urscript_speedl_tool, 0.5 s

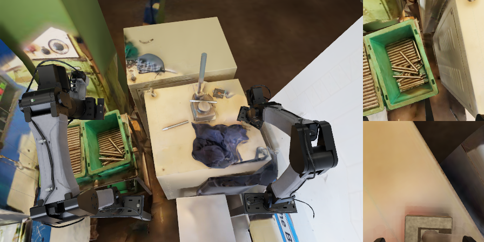R 315 875 472, 11 92 37, 94 3 -34, 66. L -314 606 359, 1 89 45, 100 -1 1, 92. Camera 908, 0 89 46, 100 1 0

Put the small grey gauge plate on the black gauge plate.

speedl(in_tool([-0.034, 0.010, 0.046, -0.08, -0.13, -0.02]), a=5) # right
rq_move(73) # right
speedl(in_tool([0.000, 0.000, 0.000, 0.00, 0.00, 0.00]), a=5) # left
rq_move(0) # left
